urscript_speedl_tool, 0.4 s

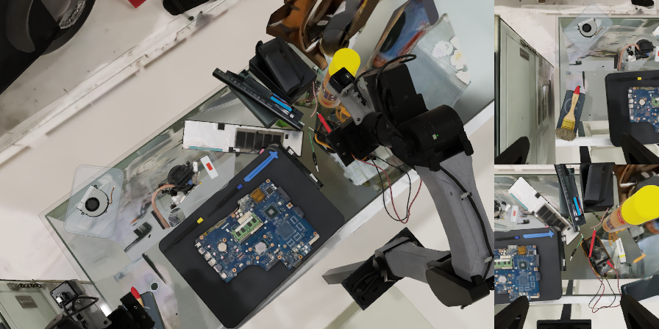R 192 834 298, -26 90 35, 79 -1 62, 92. L -237 834 -45, -28 89 36, 79 0 62, 91. Camera 1133, 0 97 26, 100 0 0

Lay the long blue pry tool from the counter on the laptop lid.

speedl(in_tool([0.000, 0.001, 0.000, 0.00, 0.02, 0.01]), a=5) # right
rq_move(0) # right
speedl(in_tool([0.000, 0.000, 0.000, 0.00, 0.00, 0.00]), a=5) # left
rq_move(0) # left
